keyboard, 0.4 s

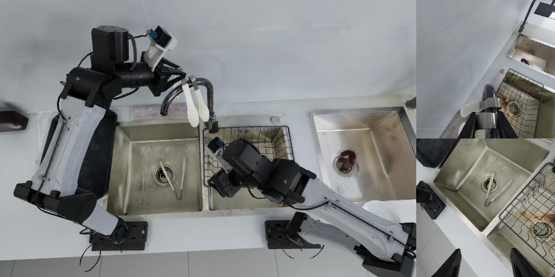R 23 652 143, -54 82 17, 68 31 66, 59. L -83 493 393, 76 48 44, 54 -8 -84, 26. Camera 885, -1 93 37, 100 1 0

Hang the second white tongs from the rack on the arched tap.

R> f6 s17 i13 q10 l4 L> x7
